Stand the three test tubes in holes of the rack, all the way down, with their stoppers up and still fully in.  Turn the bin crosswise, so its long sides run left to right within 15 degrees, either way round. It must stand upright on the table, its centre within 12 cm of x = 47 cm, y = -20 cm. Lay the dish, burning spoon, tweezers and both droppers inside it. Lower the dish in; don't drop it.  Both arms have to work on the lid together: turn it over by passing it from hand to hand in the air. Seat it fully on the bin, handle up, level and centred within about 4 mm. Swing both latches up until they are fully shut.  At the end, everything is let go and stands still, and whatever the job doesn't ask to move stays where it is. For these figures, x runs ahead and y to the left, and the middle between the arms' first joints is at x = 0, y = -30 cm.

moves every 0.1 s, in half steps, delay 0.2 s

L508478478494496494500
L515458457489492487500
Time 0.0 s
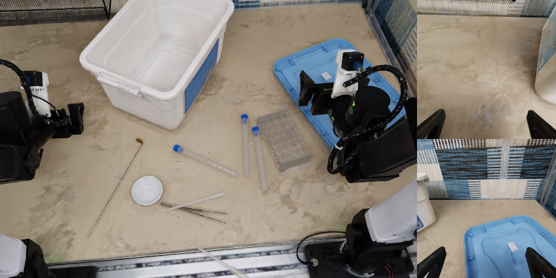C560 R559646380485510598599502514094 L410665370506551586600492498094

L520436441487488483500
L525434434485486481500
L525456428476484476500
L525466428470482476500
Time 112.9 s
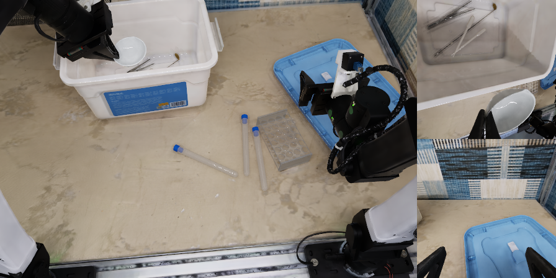C560 R559646380485510598599502514094 L452623370539590520590458514003

L513552567490500501497
L518574551488500501497
L524588536486500503497
L530596528486500503497
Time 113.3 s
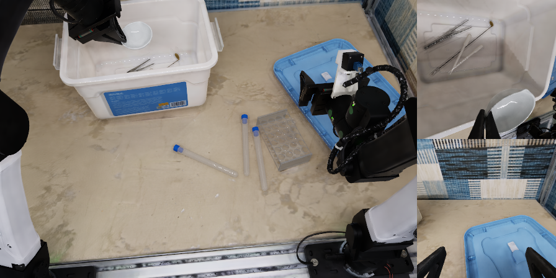C560 R559646380485510598599502514094 L453627382539590520590458514003

L534606526488498503497
L539618521488498503497
L539622515488498503497
L539618519490496503497
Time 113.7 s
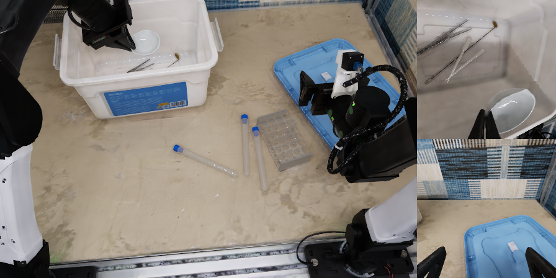C560 R559646380485510598599502514094 L456637386538591515590460515003

L537618521490496505497
L537618519490496505497
L533616514490496505497
L527608510489496507497
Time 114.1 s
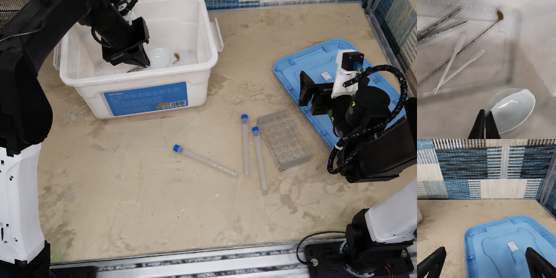C560 R559646380485510598599502514094 L461649387538592511590460517003

L522594508489496507497
L514576505491496507497
L512568501494496506497
L510562501494496506497
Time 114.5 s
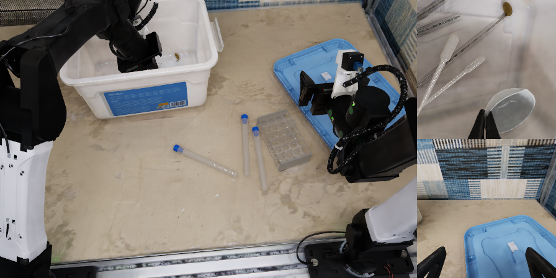C560 R559646380485510598599502514094 L466662389538592508591462518003

L510562497494496506497
L506560494491496507497
L507562490491496507497
L507562490491498507497
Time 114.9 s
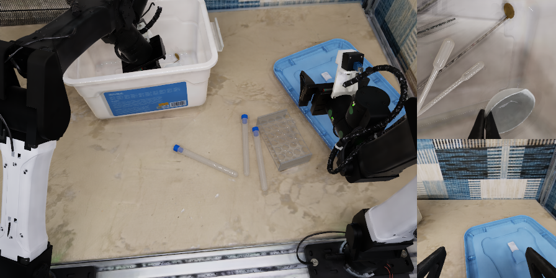C560 R559646380485510598599502514094 L467665390538592509590461518003

L507564490491498507497
L507564490491498507497
L505562490491496507497
L503556488491496507497
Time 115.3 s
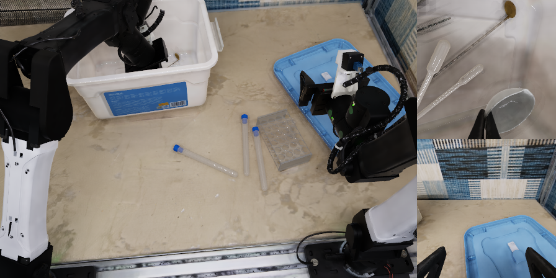C560 R559646380485510598599502514094 L469668391538592509590461518003

L501552488491496507497
L499548488491498507497
L499548488489498507497
L499548488489498507497
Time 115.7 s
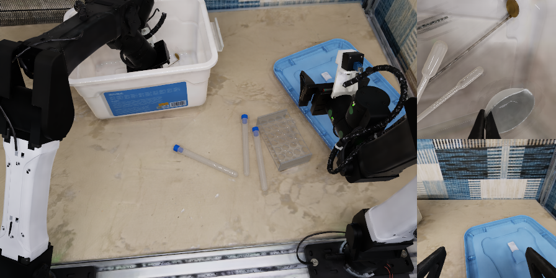C560 R559646380485510598599502514094 L469669391538592509590461518003

L499542488492498505497
L499526490494498504497
L500506496
hold
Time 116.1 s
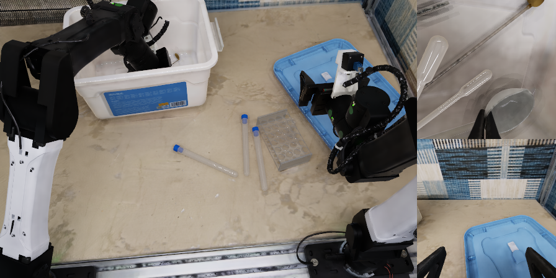C560 R559646380485510598599502514094 L469675390536593506591464520003

hold
R507502482492494497460 L498500500500500502527
R512504467484490493460 L498500500500500502527
R515508457480486493460 L490472497502500500518
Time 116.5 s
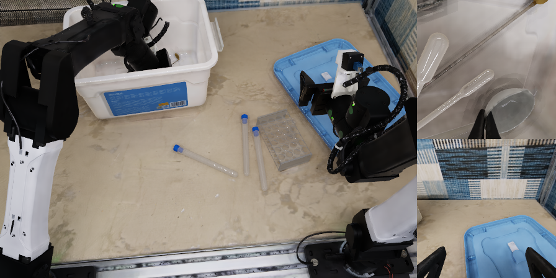C560 R559646380485510598599502514094 L469675389536593506591464521003

R507522456477484490468 L480444495504500498500
R501546458469482492478 L470418492506500496500
R499554458467482492494 L465390491510502497500
R501548456469482492500 L460364493514502495500
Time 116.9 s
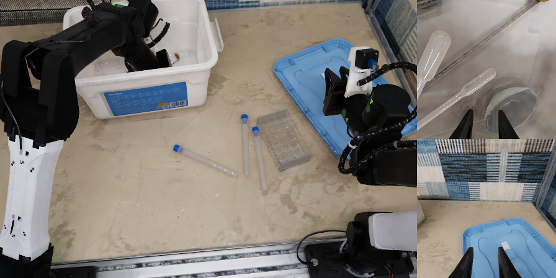C560 R563641375483512598599500517027 L469675389534594505591466521029

R501544456470482492500 L458356495517502493500
R499540456470482492500 L460354495517502493500
R499536458470482494500 L463358491517504493500
R499530460472482494500 L465362487515504493500
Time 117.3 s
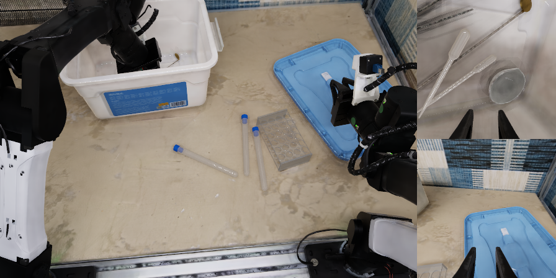C560 R565644370478523595597498523024 L463663388534594507591465521029

R501522462474482494500 L471362480513506493500
R499518462476480494500 L476360476513506493500
R499516460476480494500 L480362471513506493500
R497516458476478494500 L503374452510508495500
